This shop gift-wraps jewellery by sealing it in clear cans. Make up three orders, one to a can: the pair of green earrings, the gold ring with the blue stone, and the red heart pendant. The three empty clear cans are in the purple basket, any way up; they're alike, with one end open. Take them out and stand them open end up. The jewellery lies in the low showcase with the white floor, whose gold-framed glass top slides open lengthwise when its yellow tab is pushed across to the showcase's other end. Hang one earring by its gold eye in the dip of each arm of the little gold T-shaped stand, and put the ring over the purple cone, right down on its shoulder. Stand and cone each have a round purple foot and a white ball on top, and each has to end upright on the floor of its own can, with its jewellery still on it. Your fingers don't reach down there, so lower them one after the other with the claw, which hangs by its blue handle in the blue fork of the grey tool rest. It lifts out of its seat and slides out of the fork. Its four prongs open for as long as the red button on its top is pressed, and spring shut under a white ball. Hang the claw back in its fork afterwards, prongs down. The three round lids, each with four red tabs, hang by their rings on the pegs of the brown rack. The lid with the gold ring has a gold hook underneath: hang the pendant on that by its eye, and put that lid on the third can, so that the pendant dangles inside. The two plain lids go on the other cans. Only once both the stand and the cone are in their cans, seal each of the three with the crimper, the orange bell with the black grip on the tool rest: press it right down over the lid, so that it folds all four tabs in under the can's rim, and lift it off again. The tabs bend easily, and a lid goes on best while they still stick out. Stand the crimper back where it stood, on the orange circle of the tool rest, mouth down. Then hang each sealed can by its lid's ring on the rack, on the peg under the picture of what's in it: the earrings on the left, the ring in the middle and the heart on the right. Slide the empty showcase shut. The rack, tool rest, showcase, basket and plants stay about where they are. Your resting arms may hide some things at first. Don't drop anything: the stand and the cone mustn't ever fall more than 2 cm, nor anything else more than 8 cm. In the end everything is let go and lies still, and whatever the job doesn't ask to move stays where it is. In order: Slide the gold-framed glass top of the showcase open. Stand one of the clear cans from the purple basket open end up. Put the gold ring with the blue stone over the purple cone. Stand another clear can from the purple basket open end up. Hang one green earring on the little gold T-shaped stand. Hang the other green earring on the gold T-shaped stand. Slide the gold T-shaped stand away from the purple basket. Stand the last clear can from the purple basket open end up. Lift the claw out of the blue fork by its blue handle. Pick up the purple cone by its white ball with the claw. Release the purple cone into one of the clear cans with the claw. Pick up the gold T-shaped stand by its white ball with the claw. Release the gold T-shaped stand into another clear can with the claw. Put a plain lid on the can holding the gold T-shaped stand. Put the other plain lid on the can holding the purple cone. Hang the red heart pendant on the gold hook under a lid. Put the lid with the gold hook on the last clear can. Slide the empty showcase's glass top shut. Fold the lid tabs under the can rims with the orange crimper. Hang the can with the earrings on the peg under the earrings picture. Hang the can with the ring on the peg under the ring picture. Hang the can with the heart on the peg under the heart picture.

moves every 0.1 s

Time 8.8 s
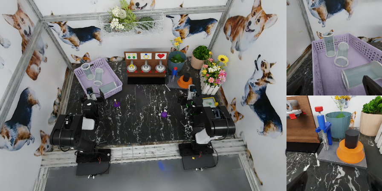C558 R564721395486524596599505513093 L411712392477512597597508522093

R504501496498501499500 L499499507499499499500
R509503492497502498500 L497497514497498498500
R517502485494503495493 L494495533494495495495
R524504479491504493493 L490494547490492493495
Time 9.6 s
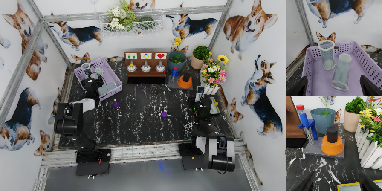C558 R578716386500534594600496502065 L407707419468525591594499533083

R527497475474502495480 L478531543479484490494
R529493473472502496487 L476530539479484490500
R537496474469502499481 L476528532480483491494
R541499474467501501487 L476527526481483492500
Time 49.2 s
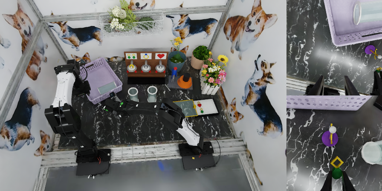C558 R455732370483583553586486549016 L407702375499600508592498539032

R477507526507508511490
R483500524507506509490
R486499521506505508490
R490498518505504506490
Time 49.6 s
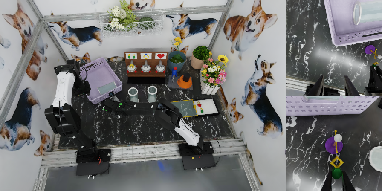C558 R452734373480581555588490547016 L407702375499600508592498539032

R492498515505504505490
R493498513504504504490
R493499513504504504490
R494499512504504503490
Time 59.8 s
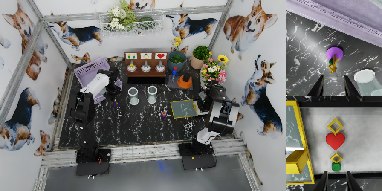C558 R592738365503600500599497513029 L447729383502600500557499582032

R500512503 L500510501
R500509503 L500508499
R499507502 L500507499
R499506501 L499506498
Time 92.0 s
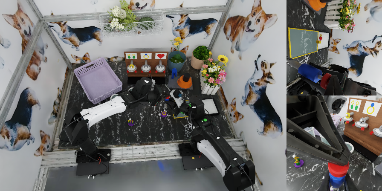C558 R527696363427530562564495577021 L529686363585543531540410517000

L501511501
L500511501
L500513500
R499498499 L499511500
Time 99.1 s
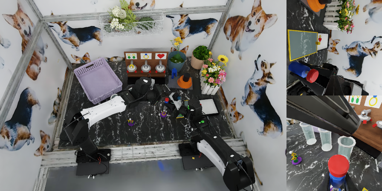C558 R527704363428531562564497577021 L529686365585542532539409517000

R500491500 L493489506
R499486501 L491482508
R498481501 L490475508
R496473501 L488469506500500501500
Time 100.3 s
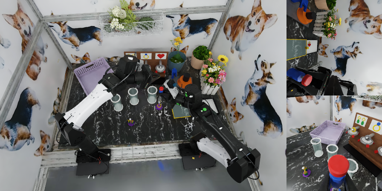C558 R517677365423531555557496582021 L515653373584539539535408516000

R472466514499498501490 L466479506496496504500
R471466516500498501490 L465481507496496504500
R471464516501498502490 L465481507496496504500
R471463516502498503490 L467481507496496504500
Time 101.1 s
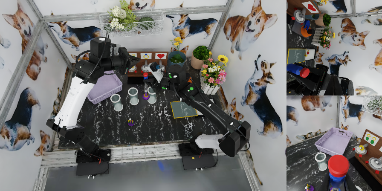C558 R497661376418533547549497587021 L491633381578537551532407519000

R470484528501494502490 L476515527492496505500
R468487526501493502490 L475514527493496504500
R467487525502492502490 L475514527494496503500
R468491521503492502490 L476518522494497503500
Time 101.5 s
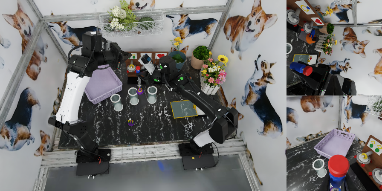C558 R487661385416534543545499589021 L481634389573540556532408523000

R468495518503493502490 L477520520495498502500
R472501513503494503490 L483525516496499502500
R474503510504495503490 L488532513496500501500
R480502507505496504490 L496531505
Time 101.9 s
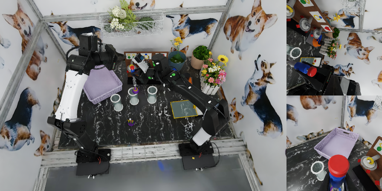C558 R480666390415537538541500591021 L474643393570545556533411530000

R484500506506497505490 L501523500
R488499504506497505490 L506515498503502498500
R490502504505498504490 L509512498504502498500
R491503503504498503490 L511512499503501499500
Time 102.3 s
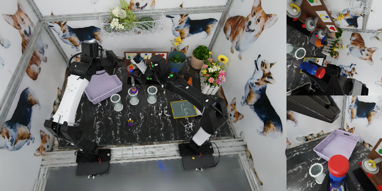C558 R478667391414535539541499591021 L474650392571544555533410529000

R492503502504498503490 L512513498
R492501501503498503490 L510508500
R493500501503498502490 L506505501
R493497501503498502490 L503502503
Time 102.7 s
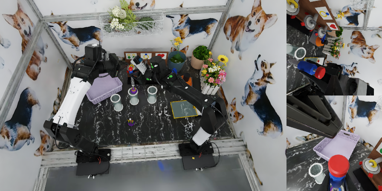C558 R478669391414534538541499591021 L476653392572543555534410527000

R493497501503498502490 L502503502
R493497501503498502490 L503503501
R493497501503498502490 L503504501
R494497501503499502490 L502504501
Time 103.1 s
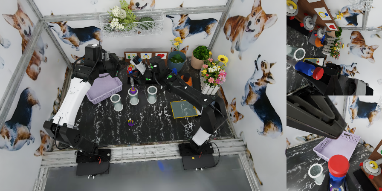C558 R477669391414534538540498592021 L477652392571542556533409526000

R496497501502499502490 L502504501
R498497500 L502504501
L501503501
L501502501
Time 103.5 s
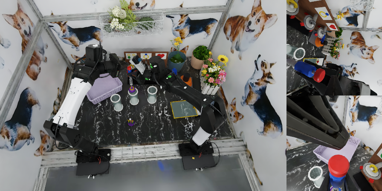C558 R476667391413531538539497592021 L477653392571543556533410527000

R501503500 L500502501
R501503500
R501503500
hold
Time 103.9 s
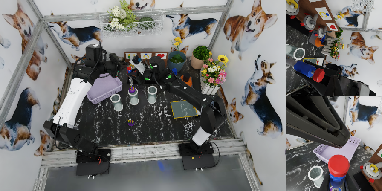C558 R476668391413531538539497592021 L477653392571543556533410528000

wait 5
R501500501
R502500501 L501502500
R503501500 L502501500
R503501500 L503501500
R503500500 L502501500
R503498500 L502501501
R503498500
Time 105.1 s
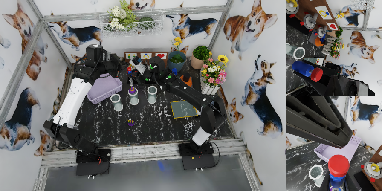C558 R476669391413532537539498592021 L478653391571543556533410528000

R503498500
R503498500
R503498500
R503497500
R502497500
R502497499
R501497499
R501497499
R501498499
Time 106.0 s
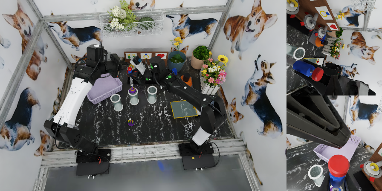C558 R477669391413532537539498592021 L478653392571543556533410528000

R501497499
R501497499
R501497499
R501497499 L500498500
R501497499 L500498500
R501499500 L500497500
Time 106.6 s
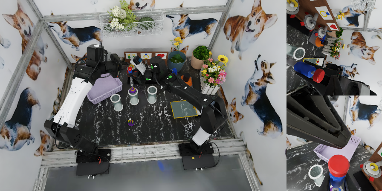C558 R477668391413532537539498592021 L478654392571543556533410528000

L500496500
R500504501 L500498500
R500507501 L500500499
R499510501 L500503499
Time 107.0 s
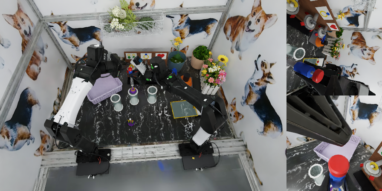C558 R477670390413533537539498592021 L478654392571543556533410528000

R499510501 L500506499
R499507502 L499509499
R499507502 L499508498
R499507501 L499504497
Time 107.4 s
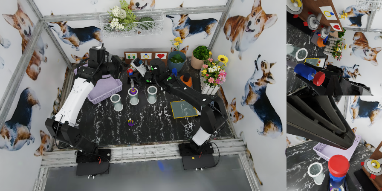C558 R478672391413533537539498592021 L478658393571545555534411530000

R499506501 L498500496
R498504501 L498495495503500498500
R498499502 L498491494503500498500
R498497502 L498490494503500498500
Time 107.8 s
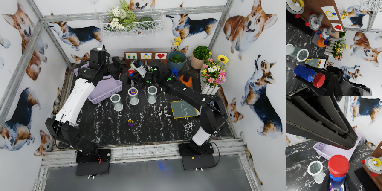C558 R478674390413534537539499592021 L478660394571545555533411530000

R498497502 L498490494503501499500
R498497502 L497492494
R498498502 L498493494
R498500501 L499496496
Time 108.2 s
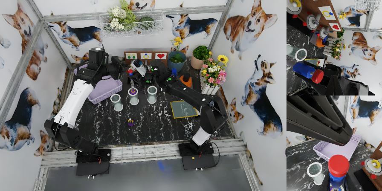C558 R477673391413532537539497592021 L478658392571543556532410528000

hold
R499503500 L500503500
R499503500 L500503500
R499503500 L500503500
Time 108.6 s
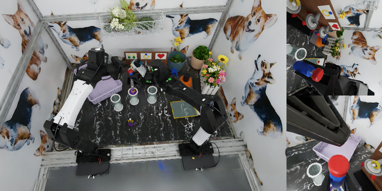C558 R477673391413531538539497592021 L478657392571542556532409527000

R500502501
R500502501
R500502501
R499502500
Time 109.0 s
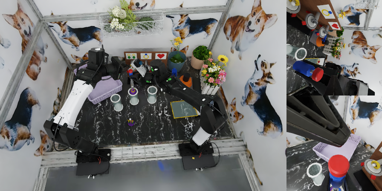C558 R477673391413531538539497592021 L478658392572542555533409527000

R500502501
R500505500 L499503501
R500507500 L499504502
R499511499 L498505503
R499513500 L496506505
R498517500 L495508506
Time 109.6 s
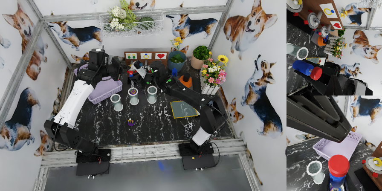C558 R478677390413532537539498592021 L478660392572544554533410528000

R498520501 L495510507
R498527502 L496515506
R497532503 L496518506
R497535503 L495520506503499499500
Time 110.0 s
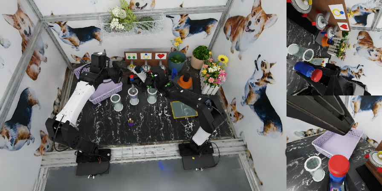C558 R478686390413533537539499592021 L477669393571546553534411531000

R496535503 L495518506504498498500
R496530503 L496515506505499498500
R496526503503501502490 L496514507506499498500
R496518503503501502490 L498509505506499498500
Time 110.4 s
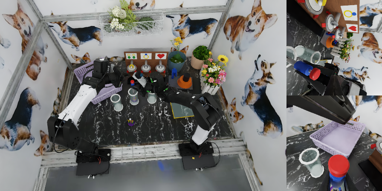C558 R478698390413534537539499592021 L476679393571547553535412532000

R496511503503501502490 L501506503506499498500
R497506502503501502490 L503501500506500497500
R497506502 L505499499506500497500
R498507501 L505499498505499498500
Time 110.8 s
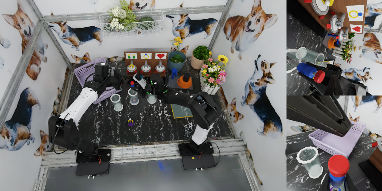C558 R478700390413532538539498592021 L476685393571546553534411531000

R498508502 L507500497504499498500
R498506501 L505502498503498498500
R498504501 L503505500503497498500
R498504501 L501506501503497498500
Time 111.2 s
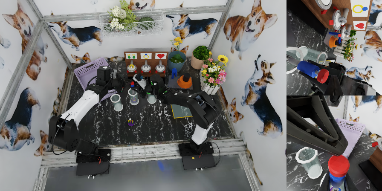C558 R477701391413531538539497592021 L478689391572545553535411529000

R498504500 L502507501503497498500
R498505500 L501505501503497498500
R499504500 L501504502503497498500
L500505502502497498500
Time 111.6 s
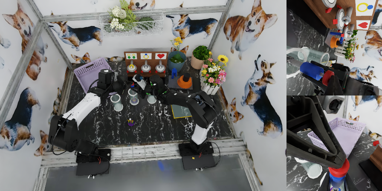C558 R477702391413532538539497592021 L479693391572543554534410527000

L500508502501497499500
L499509502
R499497500 L499510501498497500500
R499497500 L499509501497497500500
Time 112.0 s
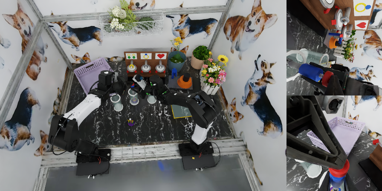C558 R477703391414532539540497592021 L479693391573541555533409524000

R499497499 L498509501497497500500
R499497499 L498509500496497501500
R499497500 L498509500496497501500
R499497500 L498509500496497501500
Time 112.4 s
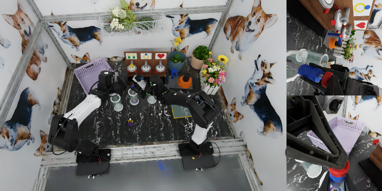C558 R477703391414532539540497592021 L479693391573540555532408524000

R499497500 L498509500496498501500
R499497500 L498508500496498501500
R499497500 L498508500496498501500
R499497500 L498508499497498501500
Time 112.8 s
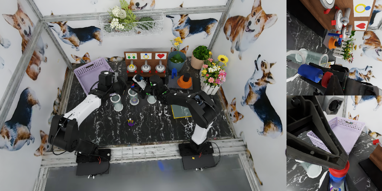C558 R477703391414532539540497592021 L480693391573540556531408525000

R499497500 L498508499497499502500
R499497500 L498507499497499502500
R500497500 L499505500
R500497500 L499504500
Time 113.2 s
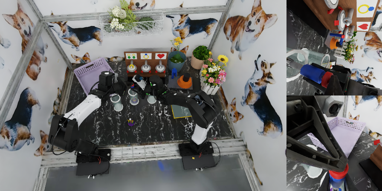C558 R477703390413532538539497592021 L479695391572542556532409527000

R500497501 L500503500
R501497501 L500501501
R501497502
R501498502
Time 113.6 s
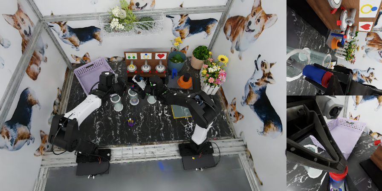C558 R477703390413532538539498592021 L479696391571543555533410529000

R501497502 L500498501
R501497501 L500498501
R500498501 L501498501
R500498501 L501498501
R500498501 L501498501
R500498501 L500498501
R500496501 L500497501
R500495501 L500496500
R500492500 L501493500
R500490500 L501490500
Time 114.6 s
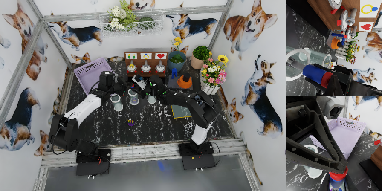C558 R477703390413532538539498592021 L479696391571544555533410529000

R500487500 L501488500
R500485499 L501486500
R501485499 L501485499
R502484498 L500485499
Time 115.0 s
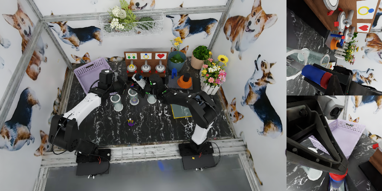C558 R476700391413531538539497592021 L479693392570544555533410529000

R502485498 L500485498
R502485497 L500484498
R503486497 L501482498
R503487497 L501479499
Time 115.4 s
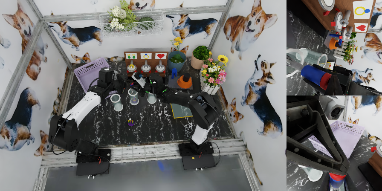C558 R476697391413530538539497592021 L479690392570545555533411530000

R504489497 L501477499
R504492497 L501475500
R505496497497500498490 L501475500503501499500
R505499497496500497490 L502474501503501498500
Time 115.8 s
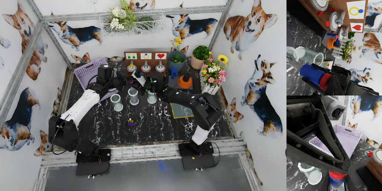C558 R476692391412527539539495592021 L479685392570545555534411530000

R506501496496500496490 L502474501503501498500
R506501496495500496490 L502473502503501498500
R505497496495500496490 L501470501503501499500
R504493496495500496490 L500468500503501499500
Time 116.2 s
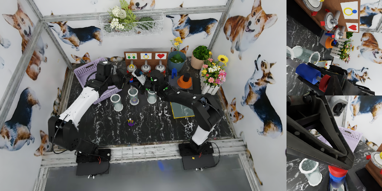C558 R476689391412526539539495592021 L480679393570546555534411531000

R504490496495500496490 L499465499504501498500
R504490495494500495490 L498465498504501498500
R504492495493500495490 L497466498503501498500
R503493495493500494490 L497467498503501499500
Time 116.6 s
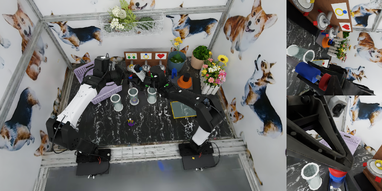C558 R476680392411525539539494592021 L479670392570545555533411530000

R504499494493500494490 L497473498503501499500
R504504494493500494490 L498479498503501499500
R505511494493500494490 L498486499503501499500
R504513494493500494490 L498488500503501498500
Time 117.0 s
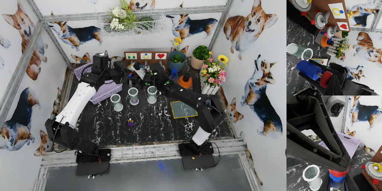C558 R476677392412526539539494592021 L479667392570546554534411532000

R504513495494500495490 L499488501504501498500
R504512495494500495490 L499486501505501498500
R504511495495500496490 L500486501505501498500
R504511495495500496490 L500485501505501498500
